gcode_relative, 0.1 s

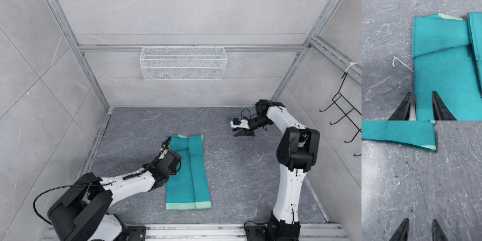R 460 -242 88, 6 64 -77, 99 6 13, 29. L 300 129 57, 65 -2 -76, -1 -100 2, 30. Camera -47 64 799, 64 0 -77, 0 -100 0

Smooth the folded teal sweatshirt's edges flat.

T1 G91 G1 X0.0 Y0.0 Z0.0 A-0.1 B-0.2 C-0.1 S29.8
T2 G91 G1 X0.0 Y0.0 Z0.0 A-0.2 B0.0 C0.0 S30.3
